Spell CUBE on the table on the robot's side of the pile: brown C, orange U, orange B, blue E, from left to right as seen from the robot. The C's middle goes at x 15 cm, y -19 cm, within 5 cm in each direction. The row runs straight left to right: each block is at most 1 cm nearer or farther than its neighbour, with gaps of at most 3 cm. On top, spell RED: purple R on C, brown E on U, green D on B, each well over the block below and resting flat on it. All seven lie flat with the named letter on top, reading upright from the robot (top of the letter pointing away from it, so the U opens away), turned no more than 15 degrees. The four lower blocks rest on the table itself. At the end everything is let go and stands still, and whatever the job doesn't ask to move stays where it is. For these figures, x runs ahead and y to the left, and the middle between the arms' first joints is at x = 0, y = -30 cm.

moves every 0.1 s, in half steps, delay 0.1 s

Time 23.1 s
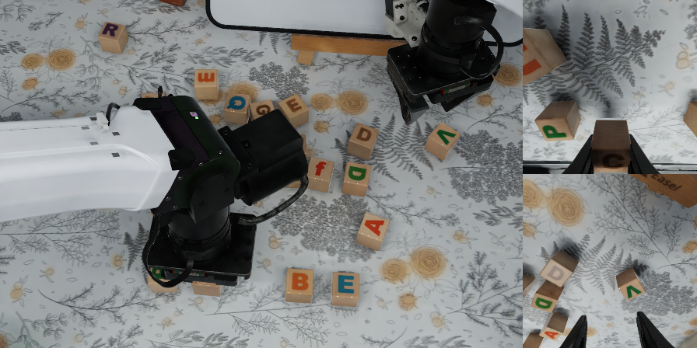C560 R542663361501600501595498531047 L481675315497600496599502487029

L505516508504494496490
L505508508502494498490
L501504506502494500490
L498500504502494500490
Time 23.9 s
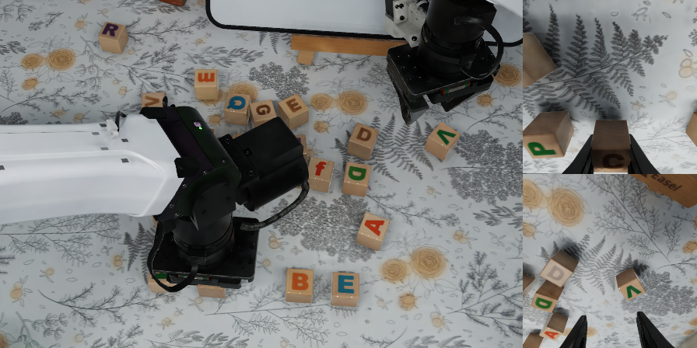C560 R542663361501600501595498531047 L482678315499600497599501488029

hold
hold
hold
hold
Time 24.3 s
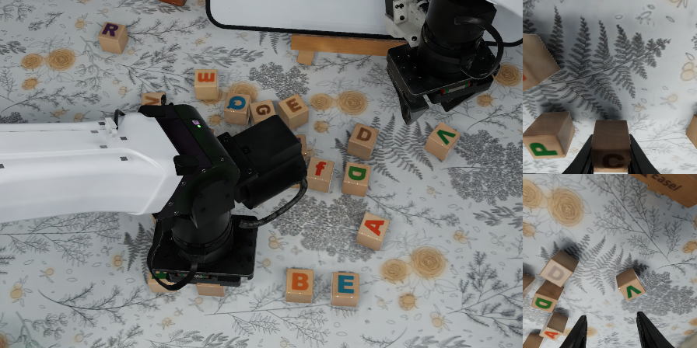C560 R542663361501600501595498531047 L482678316499600497599501490029

L498508500
L496516502
L496516502500500500514
L498512502500500500513
L502504502502502500510
hold
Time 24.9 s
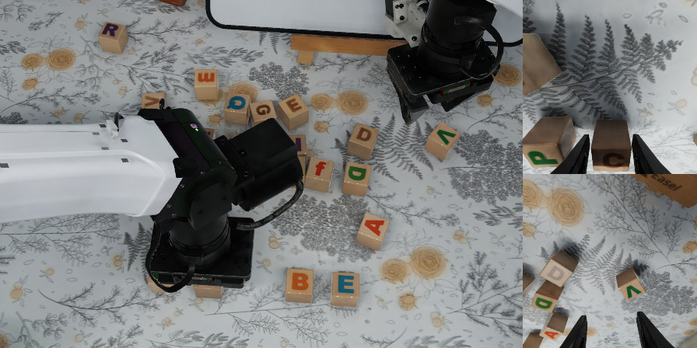C560 R542663361501600501595498531047 L481680316499600497600501491041

L502476500
L502450500
L502426500
L504410502
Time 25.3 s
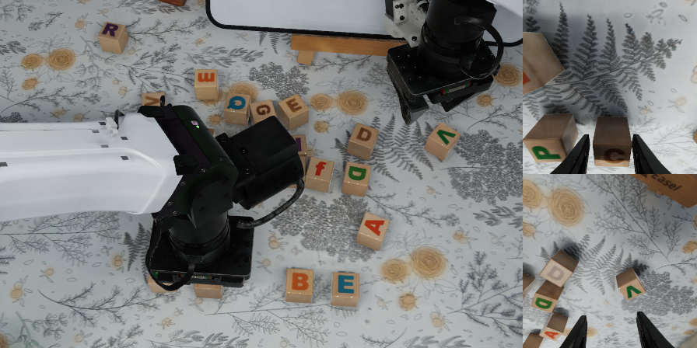C560 R542663361501600501595498531047 L481678316498600496600502491041

L488414527506502497500
L471424553510504499500
L449444599516508501500
L436456632524514500500
